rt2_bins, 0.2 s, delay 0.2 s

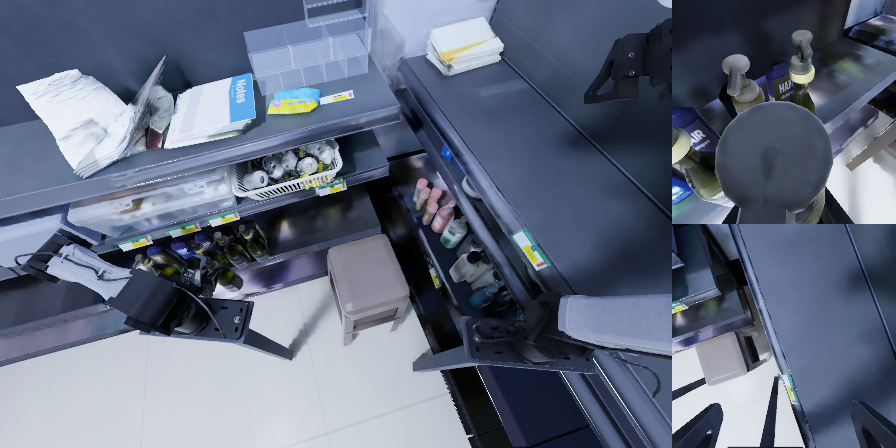R 277 -354 831, 48 -1 -88, 2 -100 2, 92. L 206 477 219, 87 -25 -43, -28 -96 -2, 36. Camera -84 -1 1078, 49 8 -87, 8 -100 -5

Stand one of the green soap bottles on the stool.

0 128 128 128 128 128 128 0 136 106 128 128 128 115 255
